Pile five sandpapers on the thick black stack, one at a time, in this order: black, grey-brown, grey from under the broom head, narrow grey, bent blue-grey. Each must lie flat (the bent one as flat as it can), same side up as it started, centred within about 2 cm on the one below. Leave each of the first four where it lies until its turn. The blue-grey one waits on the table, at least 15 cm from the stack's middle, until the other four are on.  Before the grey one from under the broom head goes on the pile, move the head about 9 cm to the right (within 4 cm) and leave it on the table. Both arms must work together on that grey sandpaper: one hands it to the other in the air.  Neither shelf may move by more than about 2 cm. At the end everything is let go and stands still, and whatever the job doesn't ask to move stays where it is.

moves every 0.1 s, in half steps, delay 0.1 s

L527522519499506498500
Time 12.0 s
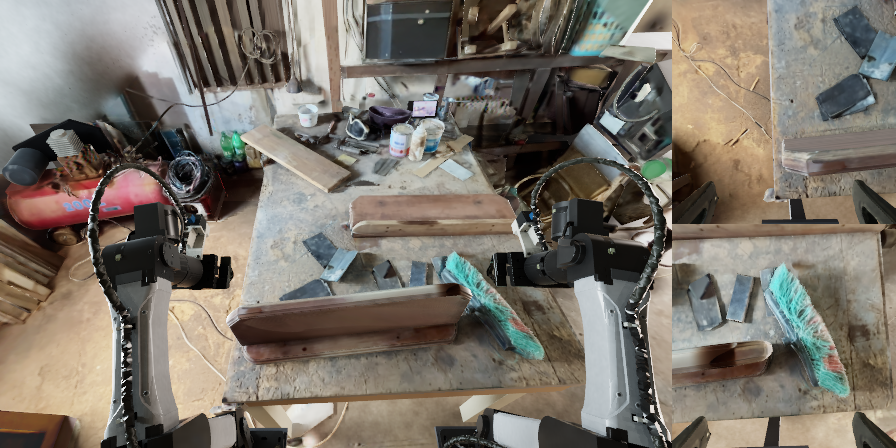C549 R596646337498588547600503498093 L436647338501589546600499502093

L555546541500512494500
L588576564498518490500
L601590583500520489500
L609592597504520488500
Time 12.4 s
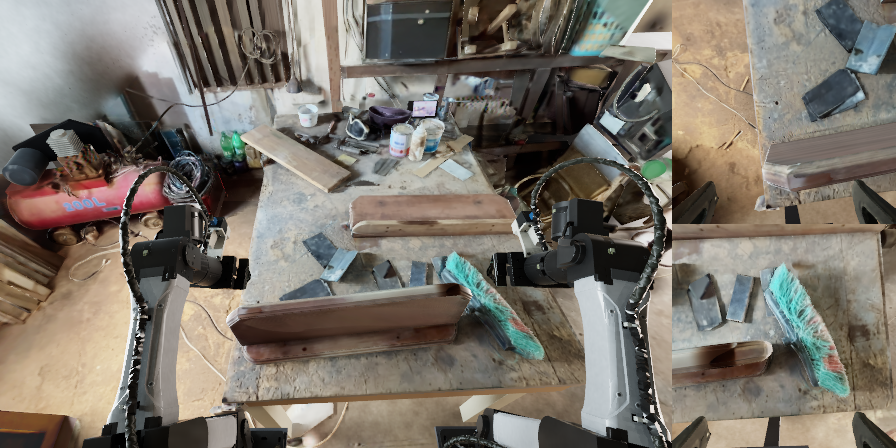C549 R596646337498588547600503498093 L446655342507590543600496493093

L610590605506520487500
L611588607509518484500
L615586607509520484500
L621588605508522482500
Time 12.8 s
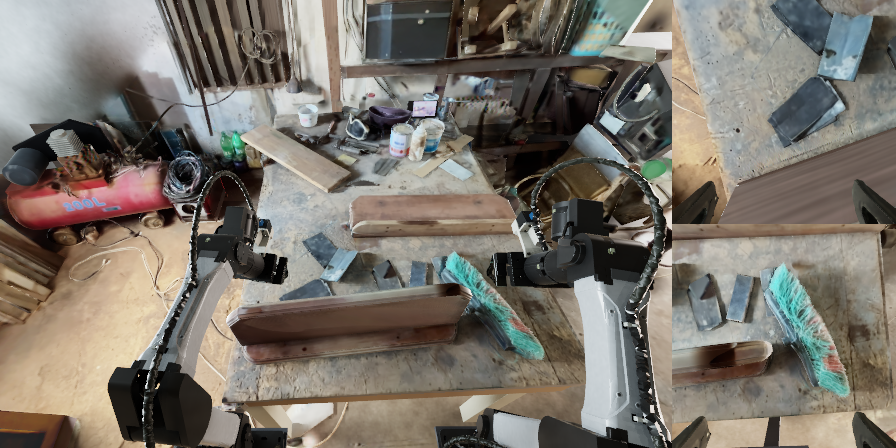C549 R596646337498588547600503498093 L463672356517591539597490480093

L625586604508524482500
L624588602507524480500
L626584601507524480500
L623572604509524479500
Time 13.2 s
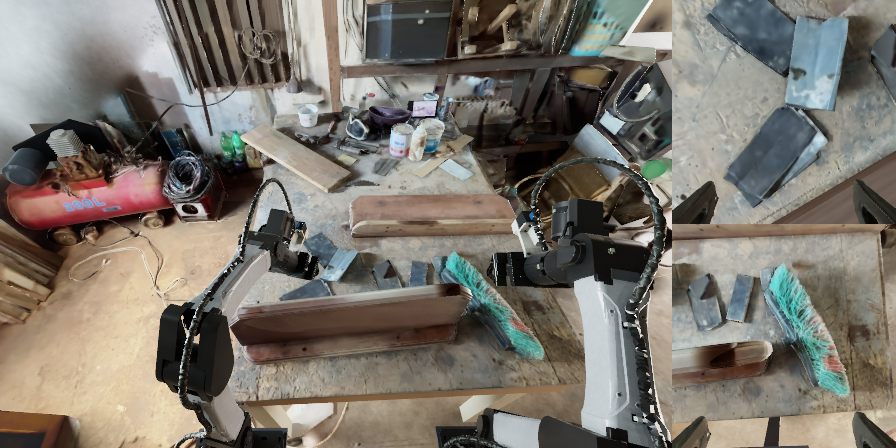C549 R596646337498588547600503498093 L481691370527590533593484468093

L622564602511524479500
L598558584510518481500
L573558566508514486500
L543534539506508489500
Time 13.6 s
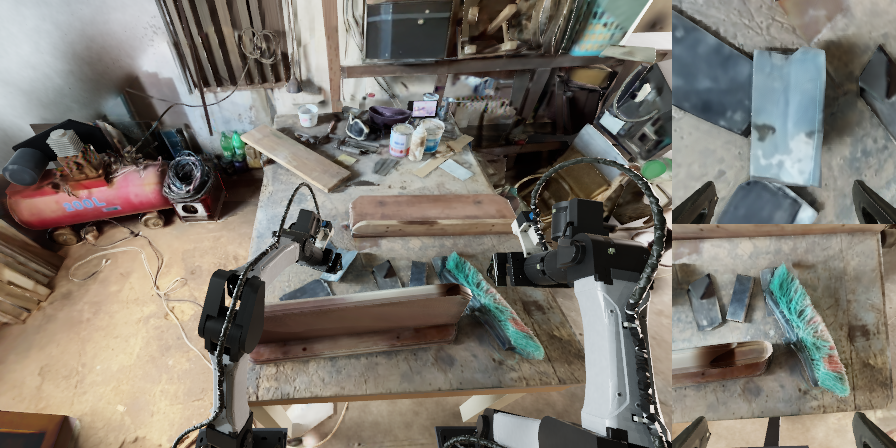C549 R596646337498588547600503498093 L498705384537588531588478458093

L527510524505506491500
L517492515506504493500
L515490511504504494500
L514492508503504497500
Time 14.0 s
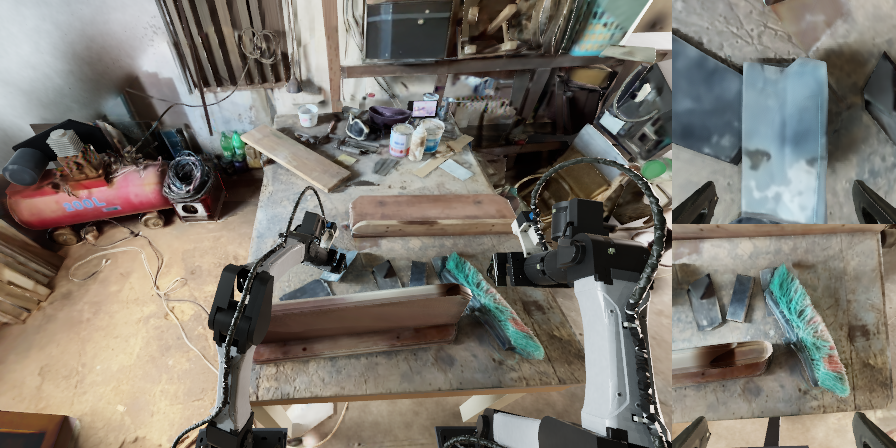C549 R596646337498588547600503498093 L500709387539586532587477457093

L511492506
L510496503
L506504500
L503508497
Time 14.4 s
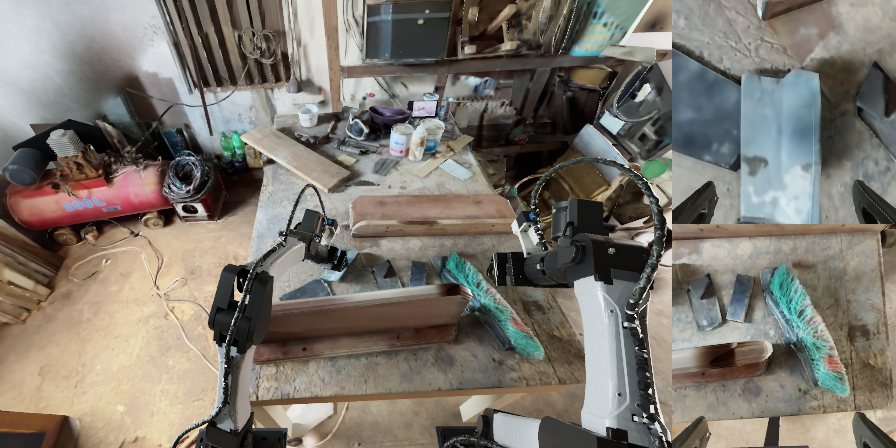C549 R596646337498588547600503498093 L502707388541585533586476456093

L501506497
hold
hold
hold
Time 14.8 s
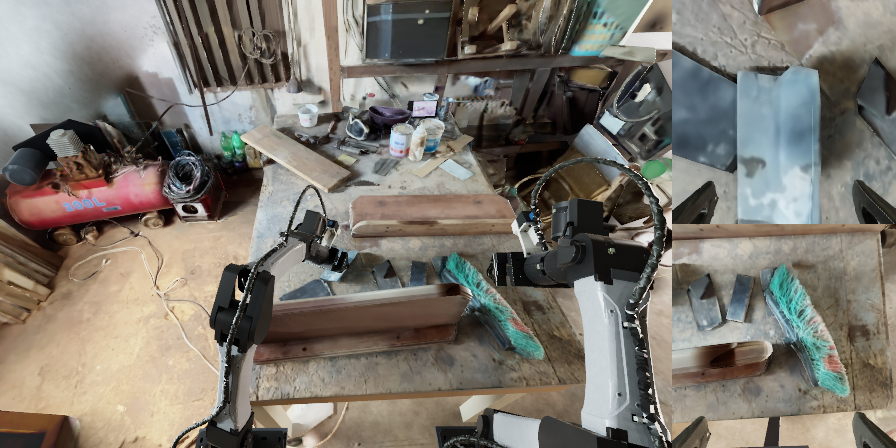C549 R596646337498588547600503498093 L502708388541585532586476455093

L503510503
L504522505498498501500
L507532508498496501500
L507536508
L504526509
L501520508500494500500
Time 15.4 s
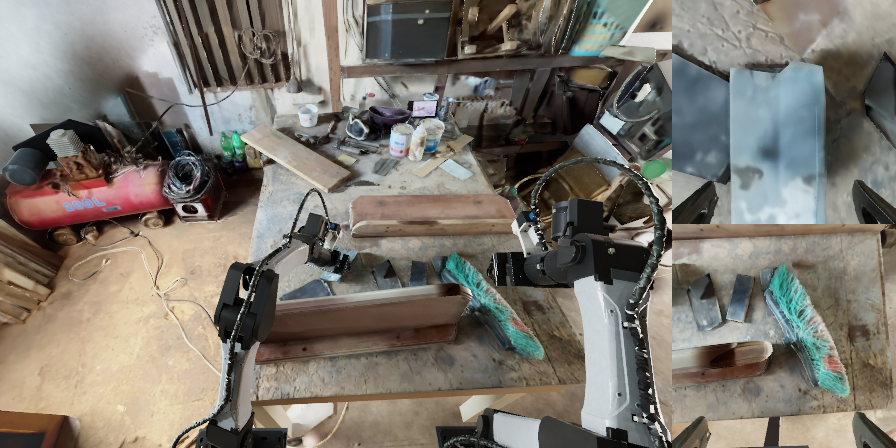C549 R596646337498588547600503498093 L503713388541586531586476455093

L496518506500494500500
L495520504500494500500
L494524502
L493530498498494501500
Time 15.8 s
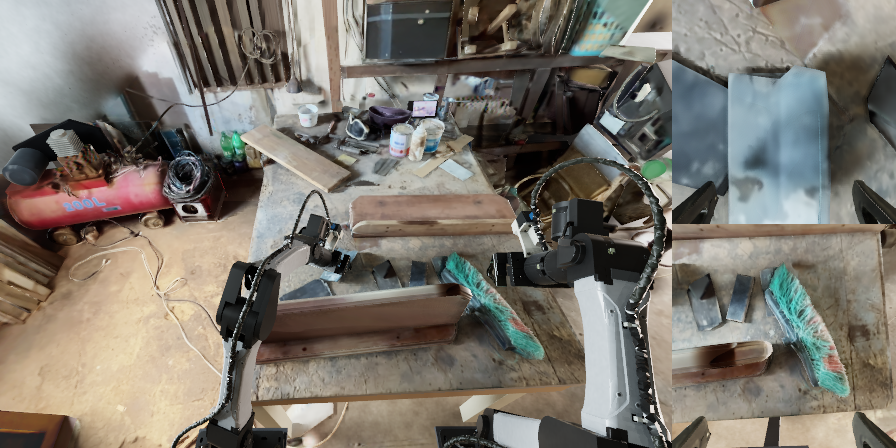C549 R596646337498588547600503498093 L504714389541585532586476454093

L491536495496494501500
L492532490494494502500
L491526493495496504500
L491520493497496503500
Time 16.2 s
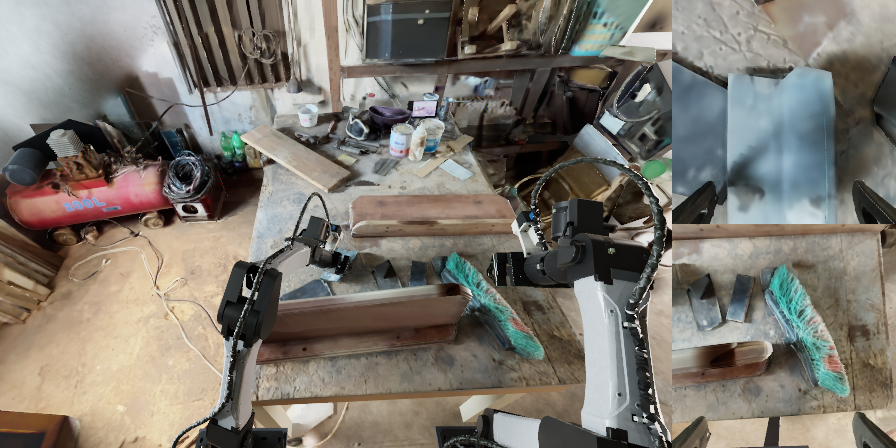C549 R596646337498588547600503498093 L504716390542585533586475455093

L491518493497496503500
L491518493497496503500
L491518493495496504500
L493516492497496503500
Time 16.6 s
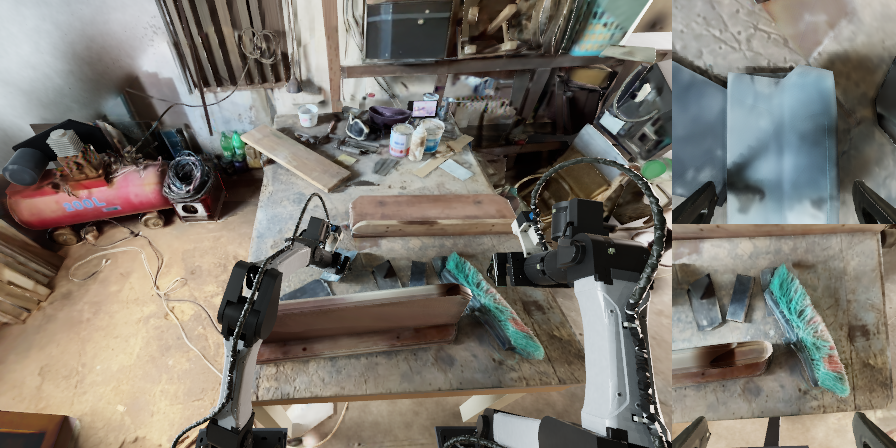C549 R596646337498588547600503498093 L504716390542585533586475455093

L494510496
L494510496
L495508493
L495508493
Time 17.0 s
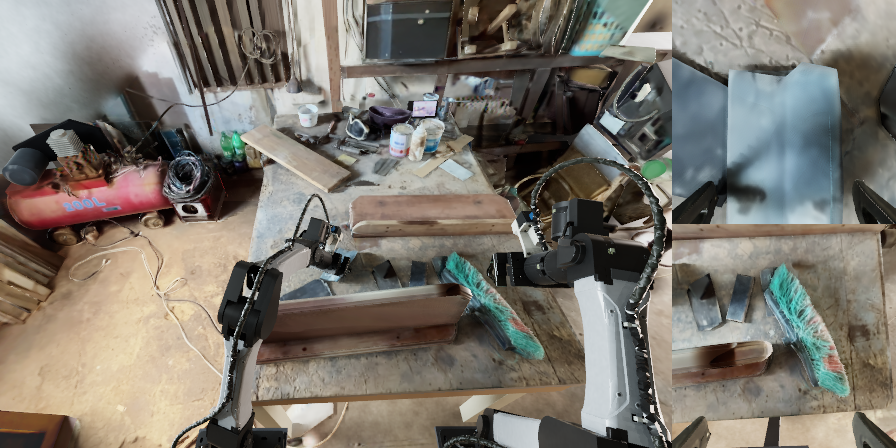C549 R596646337498588547600503498093 L504717390541585533586476455093

L495506493496498501489
L495502493496498501489
L495502493496498501466
L497500493496500500471
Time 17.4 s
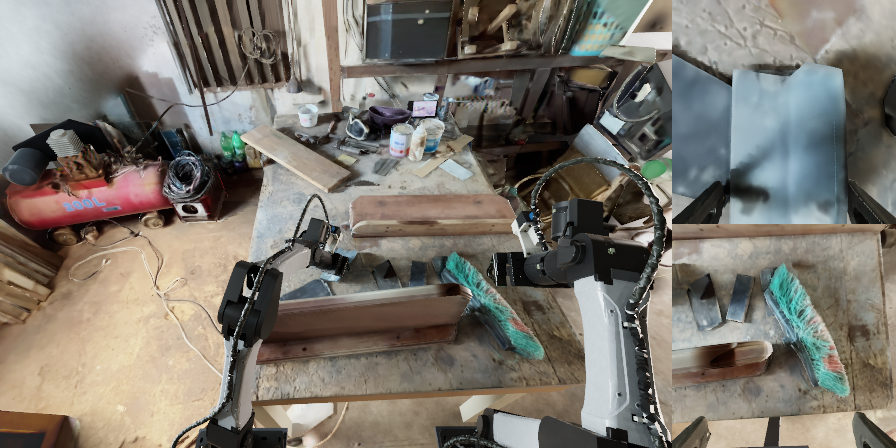C549 R596646337498588547600503498093 L504717390540585534587476456077

L497498493496500500484
L498498494496500500485
L498498494496500500485
L499468498504500499490
L501438502509500496490
L502406506515500494490
L504376509522500491490
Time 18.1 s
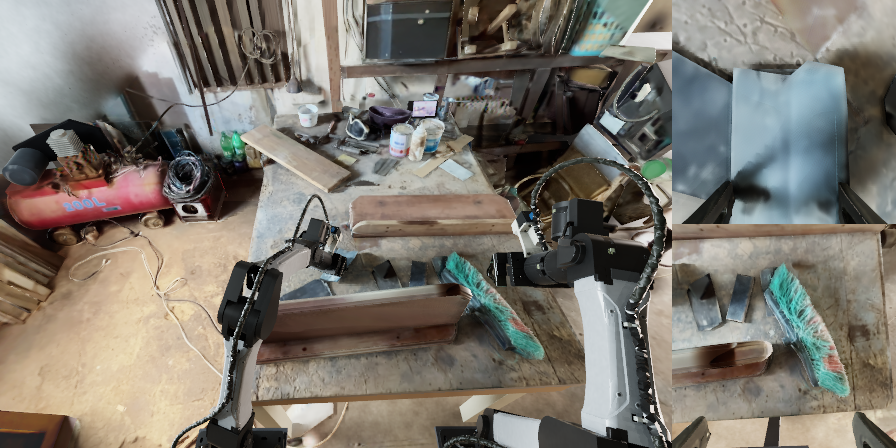C549 R596646337498588547600503498093 L503717389540586533587476457070

L469384519520488492490
L432410523517474493490
L380444523507458497490
L341466528502446499490
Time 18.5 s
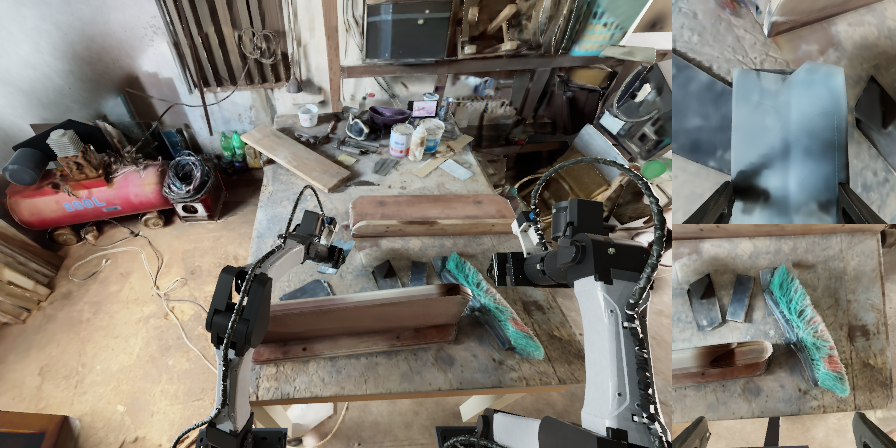C549 R596646337498588547600503498093 L499706390540583539589476460070

L327464536502438499490
L327454536504438499490
L335450533504438500490
L338452530503440501490
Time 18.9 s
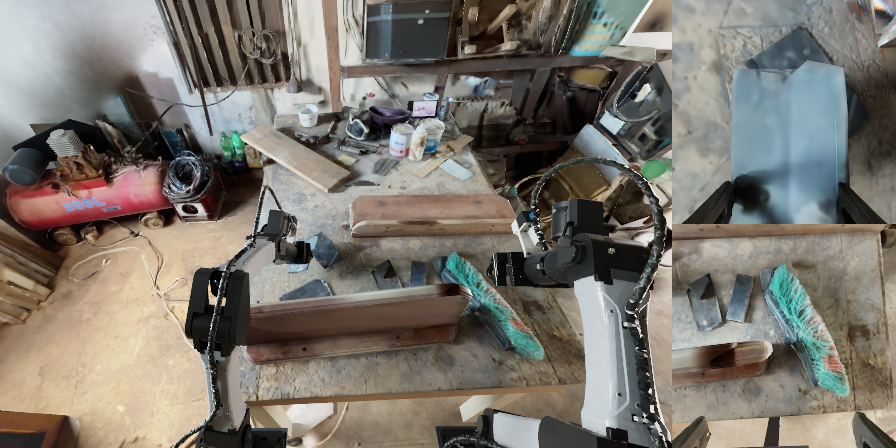C549 R596646337498588547600503498093 L472707394526585546597475491070

L367474522503450501490
L393488523505460502490
L440488522507476502490
L471486520509486501490
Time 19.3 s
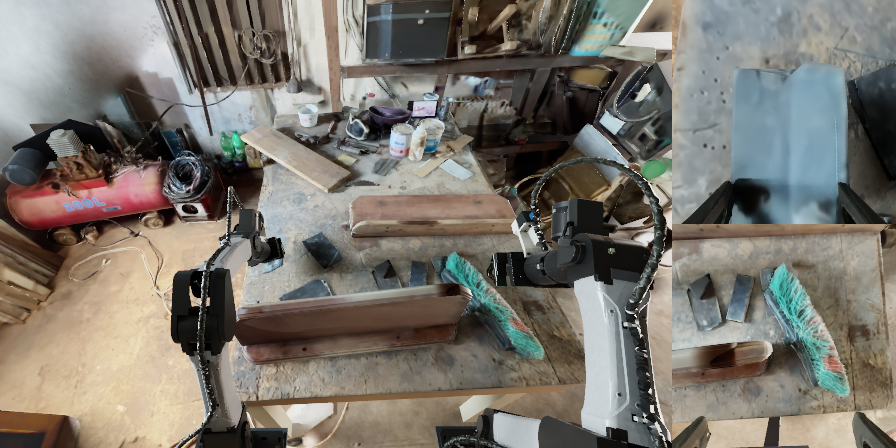C549 R596646337498588547600503498093 L451707395513587548596476517070

L492486518509494501490
L494486517510496503490
L494488517508498503490
L495488515508498503490
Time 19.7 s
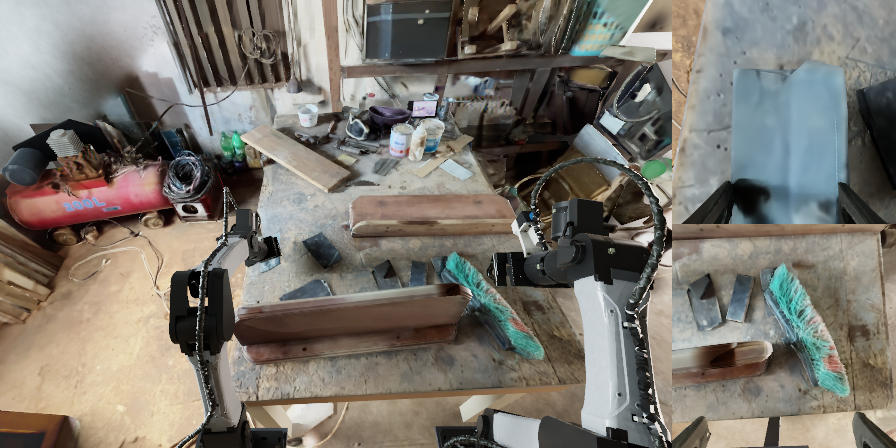C549 R596646337498588547600503498093 L449707396512586549595476521070

L496490512507500502490
L497490510
L498492507
L499496503
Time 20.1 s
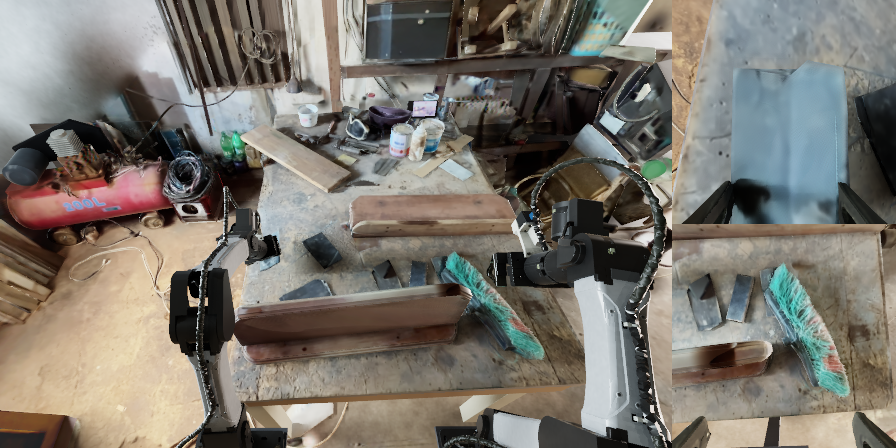C549 R596646337498588547600503498093 L448706397511585551595476520070

L499496503
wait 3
L500508500
L500520500
L500532500
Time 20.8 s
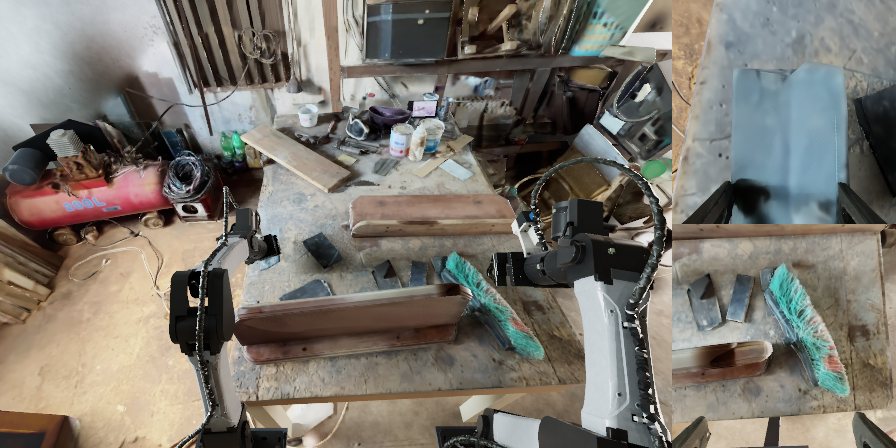C549 R596646337498588547600503498093 L448706398511585552595476520070

L500544496
L502554493
L502554493
L500546496
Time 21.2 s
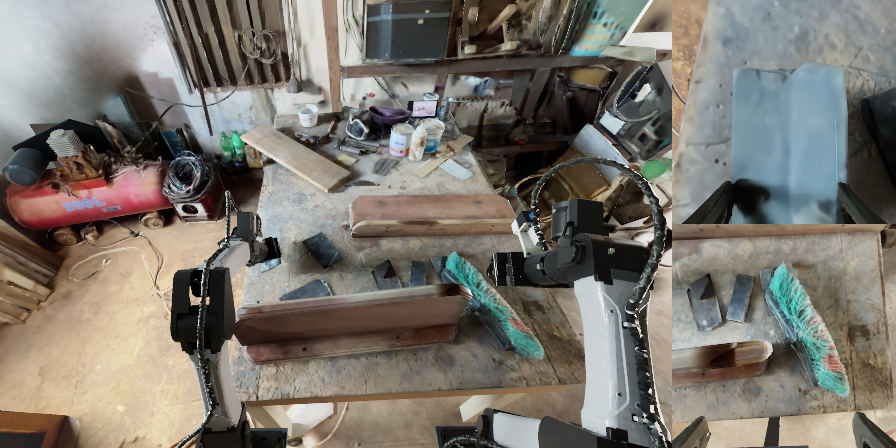C549 R596646337498588547600503498093 L448710398511585552595476520070

L500538496
L501530497
L500524496
L502520495
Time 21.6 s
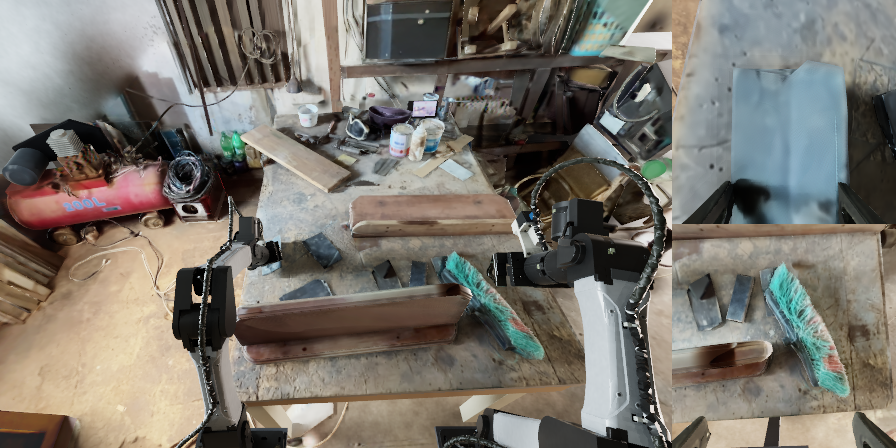C549 R596646337498588547600503498093 L448714398511584553595476520070

L502520493
L503520490496500500522
L501520491496500500522
L500520489494500500517
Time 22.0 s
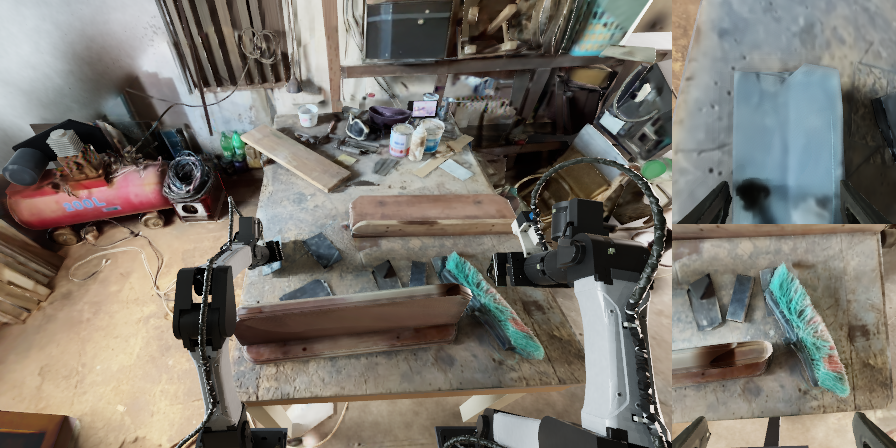C549 R596646337498588547600503498093 L448714399511584554595476520082

L501518491
L502512493
L500506494
L499474496
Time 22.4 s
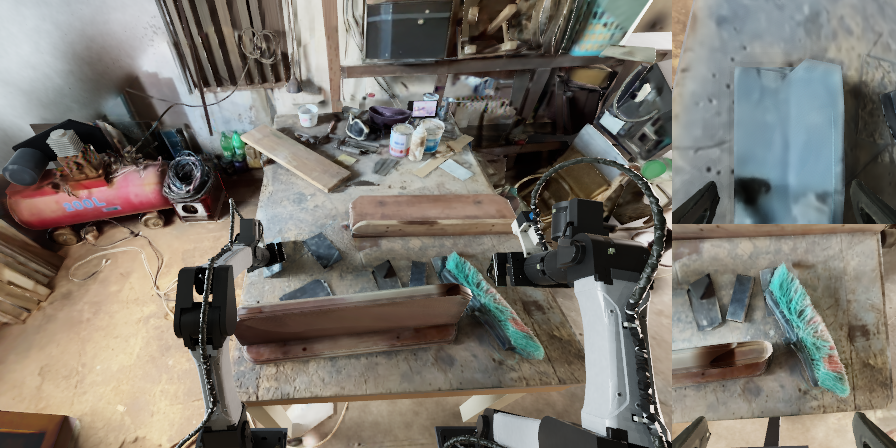C549 R596646337498588547600503498093 L448716398511585552595476520091

L499444498
L500412500
L498378507
L534394517512490508500
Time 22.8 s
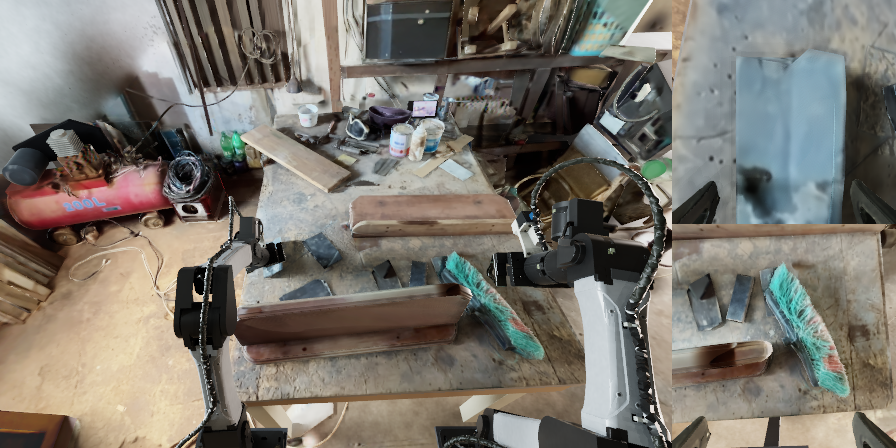C549 R596646337498588547600503498093 L448714397511587548595477521091

L573422521515482516500
L622460527518470525500
L648480537521460531500
L643486551526448533500
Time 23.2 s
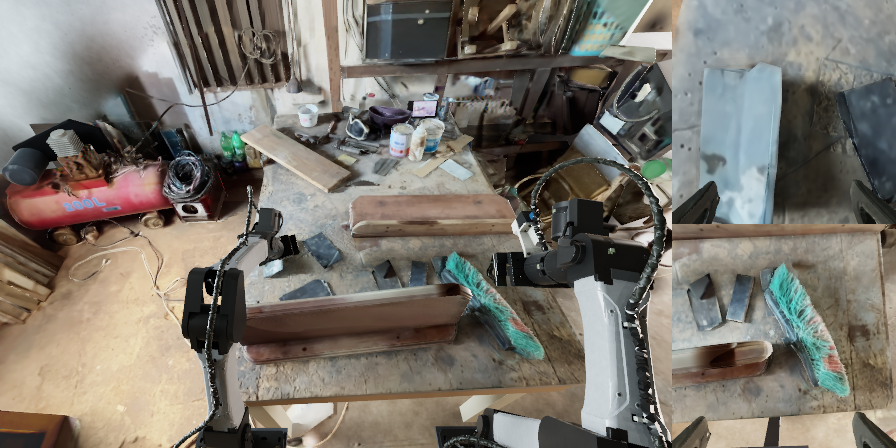C549 R596646337498588547600503498093 L463707398501586552596484524091

L624496554527440535500
L583500542521440532500
L552498529518446529500
L508508520511456523500
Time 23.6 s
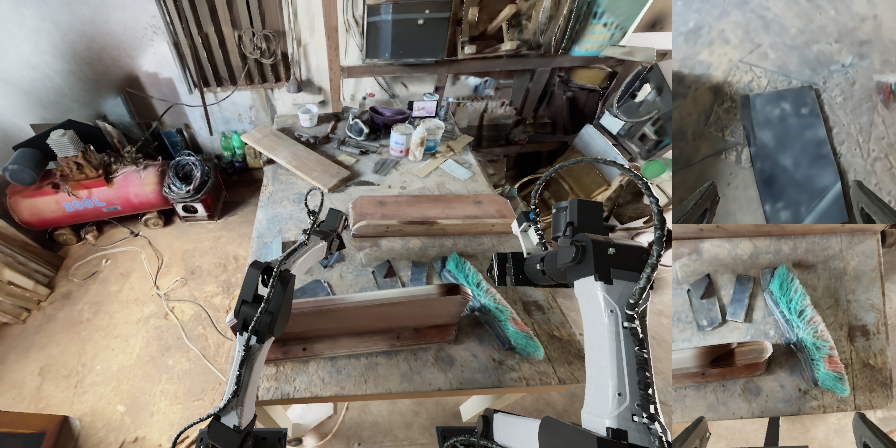C549 R596646337498588547600503498093 L491710407479578559592495539091

L484522519510464520500
L473518508506474515500
L477508501503484512500
L484490498503490507500
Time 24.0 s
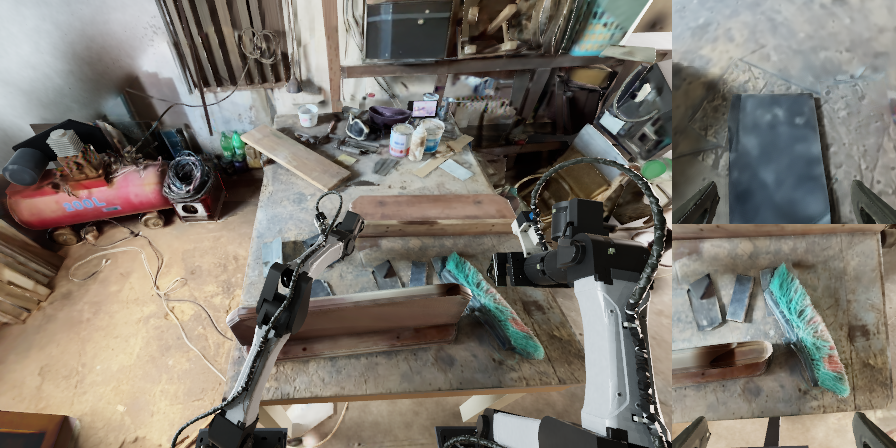C549 R596646337498588547600503498093 L493715410465574557586500552091

L488476503506492504500
L491476504506494504500
L493476505505494502500
L495480504505496502500
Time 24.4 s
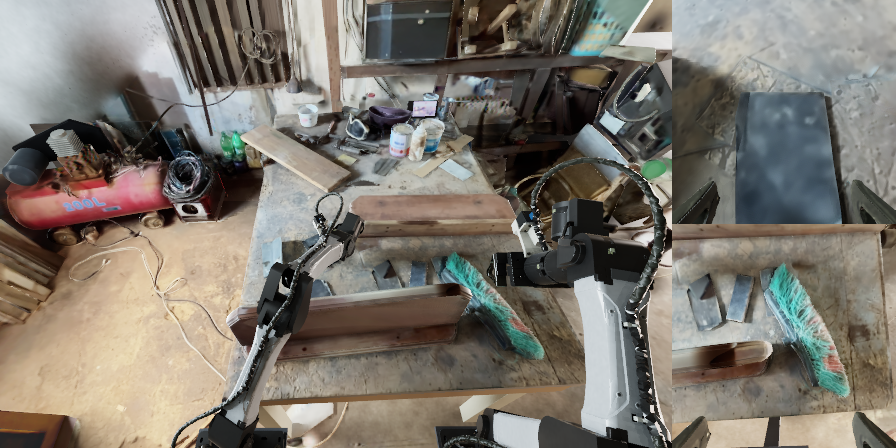C549 R596646337498588547600503498093 L491715410462573557584502554091

L496486501
L497496499
hold
hold
